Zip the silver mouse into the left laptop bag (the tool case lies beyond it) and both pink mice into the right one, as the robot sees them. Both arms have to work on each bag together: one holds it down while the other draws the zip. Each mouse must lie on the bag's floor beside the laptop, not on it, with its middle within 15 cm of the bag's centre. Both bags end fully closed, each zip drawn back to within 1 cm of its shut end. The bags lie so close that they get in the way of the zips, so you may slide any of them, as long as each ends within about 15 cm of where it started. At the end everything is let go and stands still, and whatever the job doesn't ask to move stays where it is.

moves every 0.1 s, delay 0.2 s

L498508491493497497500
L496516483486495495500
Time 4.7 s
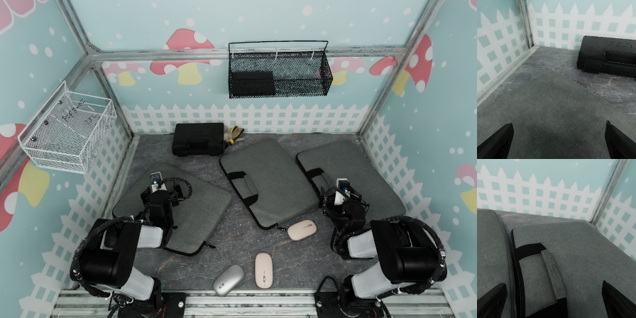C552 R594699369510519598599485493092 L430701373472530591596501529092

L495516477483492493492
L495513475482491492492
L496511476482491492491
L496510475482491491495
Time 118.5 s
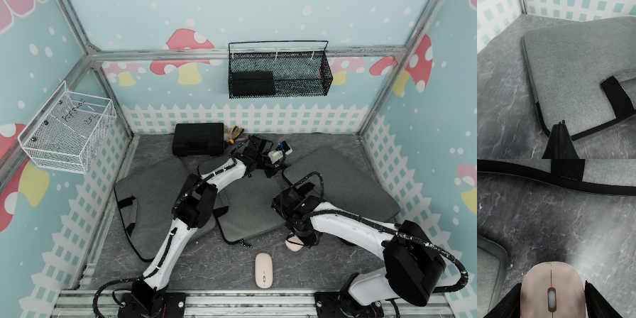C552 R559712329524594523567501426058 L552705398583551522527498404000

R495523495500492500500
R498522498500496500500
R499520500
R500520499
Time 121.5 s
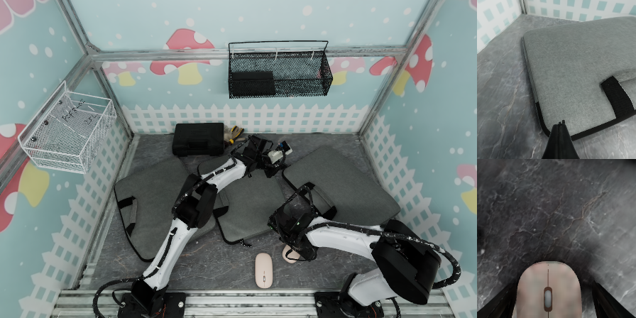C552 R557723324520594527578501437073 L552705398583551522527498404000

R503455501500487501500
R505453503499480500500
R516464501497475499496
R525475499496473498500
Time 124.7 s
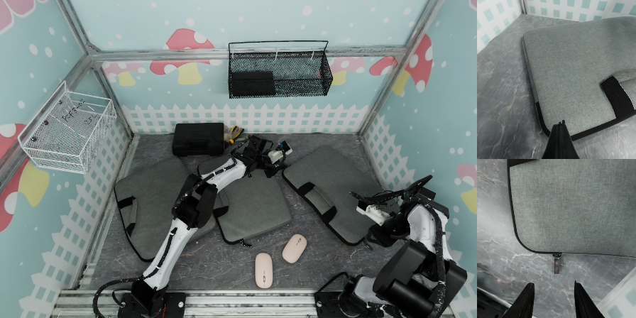C552 R615705324487598516581501559037 L552705398583551522527498404000

R497491507505501503500
R497494504503500502500
R497497502
R499498501
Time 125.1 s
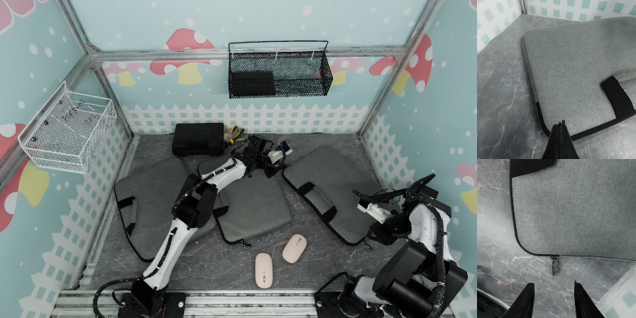C552 R615703326485597519581501559037 L552705398583551522527498404000

hold
hold
hold
hold
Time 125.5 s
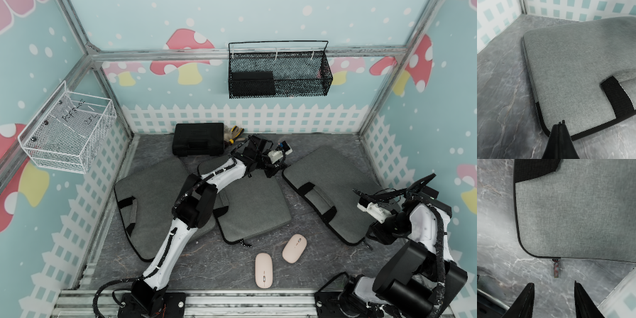C552 R614702326484597520581501559037 L552705398583551522527498404000

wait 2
L507511501499500501500
L515522503498500503500
R507511492494502495500 L521529504498500503500
R514523484488504490500 L522542505498500504500
R515525482488504490500 L517549497495500506500
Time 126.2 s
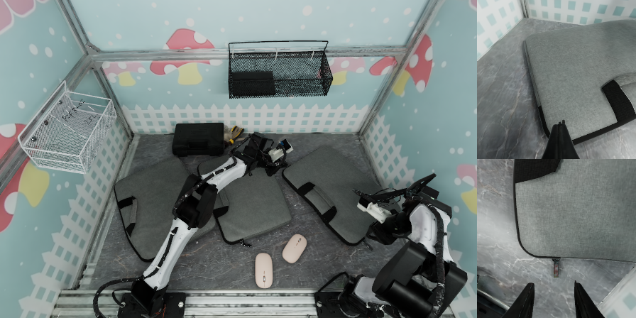C552 R614702326484597520581501559037 L552704399583550523527499404000

R514534479485505489500 L512550495494500506500
R513537479484505489500 L507543495495500505500
R510532483486504491500 L504532498497499503500
R507531488490503494500 L501536496495499504500
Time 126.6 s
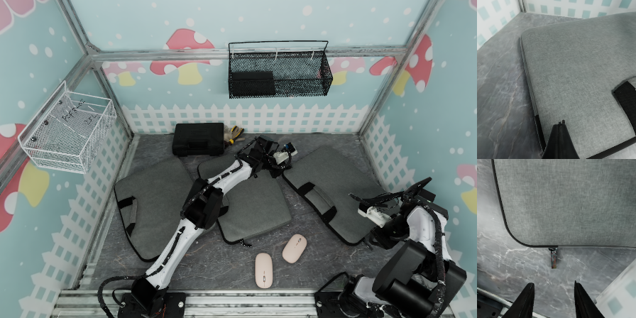C552 R618708322494599511583499556037 L558711401583551523526500404000

R506528493495502496500 L499541494494499506500
R502529494496501498500 L497546492493499507500
R501523495496501498500 L497546492492499507500
R501517498497501498500 L497548491492499507500
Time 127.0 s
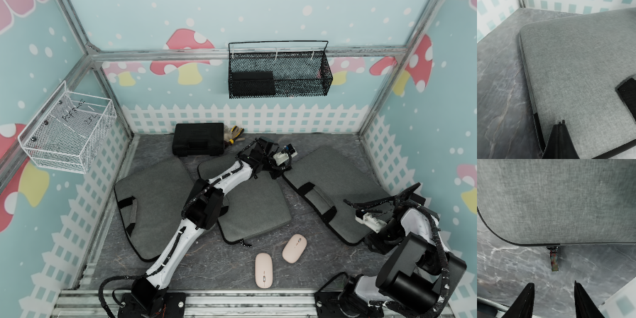C552 R620716319499600503584499554037 L557713401582553523527500404000

R500514499497500499500 L497548491492499507500
R499513498497500500500 L496550490491499507500
R498513496496500500500 L495552489491499508500
R497513496496501500500 L495555489490499509500
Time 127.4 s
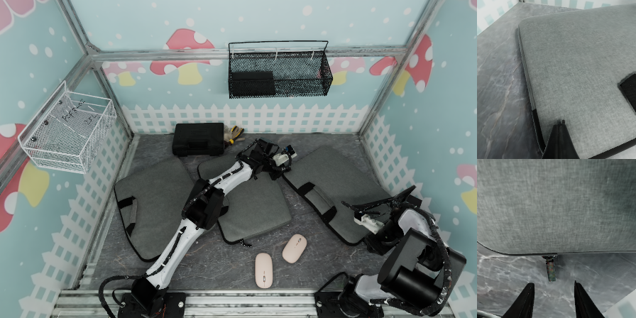C552 R620718320500600503584498554037 L557714401581554522527499404000

R496513496496501500500 L494558488490499509500
R496513495496501501500 L493560488489498510500
R497512494496500501500 L493561487489498510500
R497511494496500501500 L493560487489498510500
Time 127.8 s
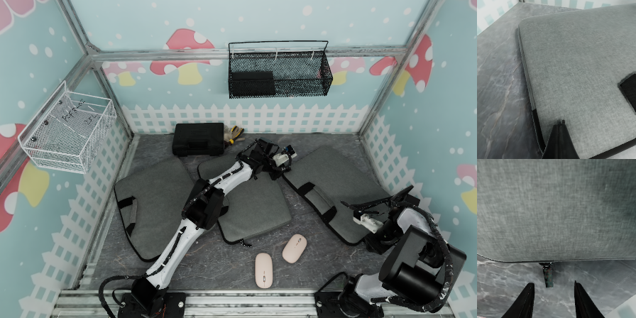C552 R620720321500600503584498554037 L557714401581554522527499404000

R497510493496500500500 L493560487489498510500
R497509493496500500500 L493560487489499510500
R497509493496500500500 L493560487489499510500
R496509493496500501500 L493560488489498510500
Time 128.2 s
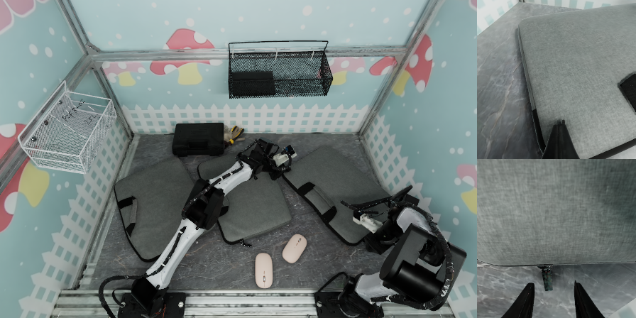C552 R620721321500600503584499553037 L557714401581554522527499404000

R497508494497500501500 L493559487489499510500
R499504496 L493559487489499509500
R500502498 L493559487489499509500
L493559487489499509500
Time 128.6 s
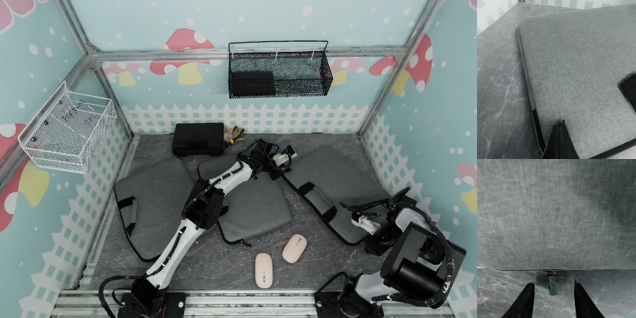C552 R620722320499600500584501554037 L557714401581554522527499404000

L493559487489499509500
L493559487489499509500
L493559487489499509500
R500500500500500500474 L493559487489499510500
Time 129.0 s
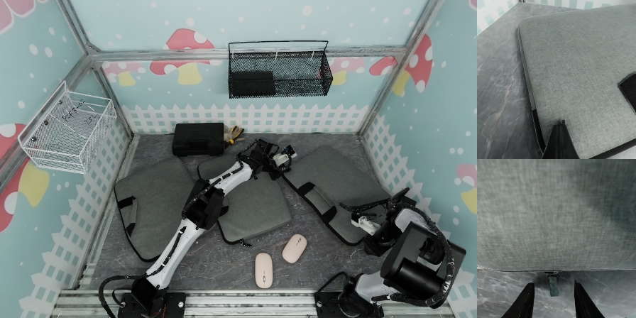C552 R620723320499600500584501554037 L557714401581554522527499404000

R500500500500500500474 L493559487489499510500
R500500500500500500487 L493559487489499510500
L493559487489499509500
L493559487489499509500
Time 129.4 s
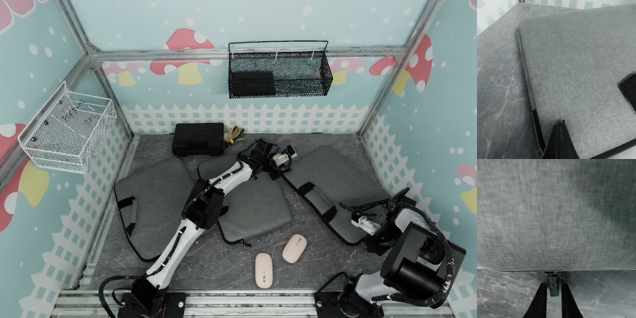C552 R620723320499600500584501554012 L557714401581554522527499404000

L493559487489499509500
R500500500500500500488 L493559487489499510500
R500500500500500500489 L493559487489499510500
R500500500500500500493 L493559487489499509500
R500500500500500500493 L493559487489499509500
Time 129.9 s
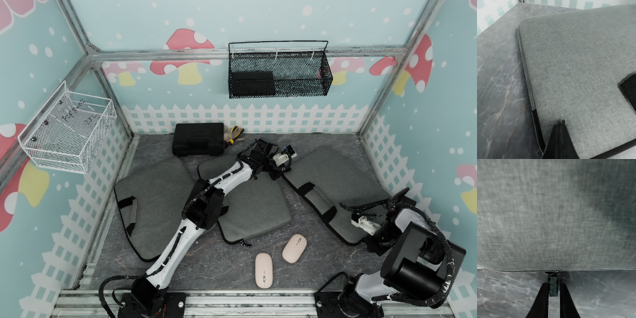C552 R620723319499600500584501554008 L557714401581554522527499404000

R500500500500500500493 L493559487489499509500
R496504495498500501493 L493559487489499510500
R493507491496500503493 L493559487489499510500
R487509485494502504493 L493559487489499510500
R481510479492503506493 L493559487489499510500
R476510474491505507493 L493559487489499509500
R472510470489506509493 L493559487489499509500
R468510467489509509493 L493559487489499510500
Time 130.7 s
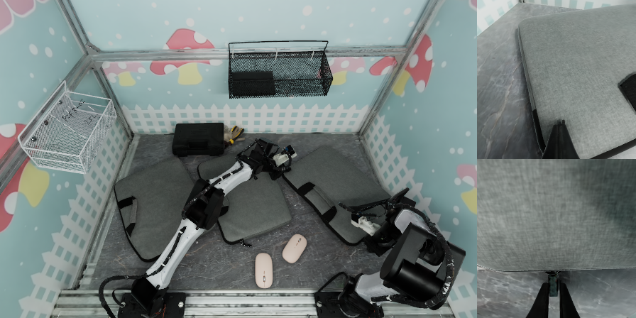C552 R619723319499600500585501552008 L557714401581554522527499404000

R465510465488511509493 L493559487489499510500
R460509465489515509493 L493559487489499509500
R457509467490517509493 L493559487489499509500
R455509472492520508493 L493559487489499510500
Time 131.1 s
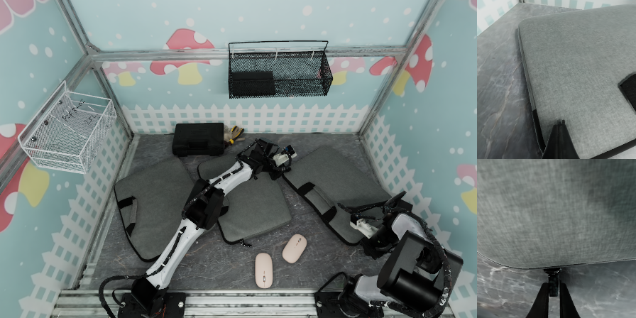C552 R615723316500600500590501543008 L557714401581554522527499404000

R454508478494523508493 L493559487489499510500
R458508487496524507493 L493559487489499510500
R462507495498524506493 L493559487489499510500
R466507502499523506493 L493559487489499510500
